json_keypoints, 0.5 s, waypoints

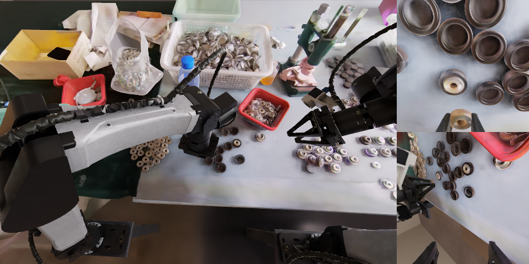R 264 -242 151, -1 71 -71, 0 -71 -71, 52. L 243 18 48, -1 1 -100, -27 -96 -1, 21. Camera 55 2 550, 47 4 -88, 4 -100 -2
{"right": {"points": [265.4, -326.9, 235.5, 263.9, -216.8, 176.0, 263.9, -267.6, 125.2]}, "left": {"points": [244.6, 16.9, 167.8, 237.9, -1.7, 47.7, 248.8, 37.7, 47.9]}}

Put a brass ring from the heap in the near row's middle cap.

{"right": {"points": [265.3, -326.9, 235.5, 263.8, -216.9, 175.7, 263.7, -267.5, 125.3]}, "left": {"points": [238.4, -9.1, 168.7, 232.8, -25.7, 48.7, 241.8, 8.6, 48.8]}}
